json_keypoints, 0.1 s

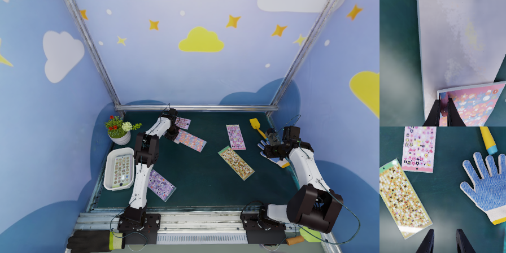R 306 -367 155, 44 4 -90, 9 -100 0, 28. L 498 160 19, 17 -11 -98, 85 -49 20, 10. Camera -123 65 893, 64 -1 -77, 0 -100 1
{"right": {"points": [252.4, -371.8, 262.2, 303.4, -343.1, 154.7, 307.8, -391.3, 154.8]}, "left": {"points": [477.4, 173.3, 136.3, 510.5, 152.7, 21.8, 485.1, 167.4, 15.7]}}

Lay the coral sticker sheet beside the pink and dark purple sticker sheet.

{"right": {"points": [252.2, -371.7, 261.9, 303.4, -343.3, 154.5, 307.7, -390.8, 154.5]}, "left": {"points": [477.5, 172.1, 138.0, 507.4, 153.9, 22.8, 490.5, 163.7, 18.6]}}
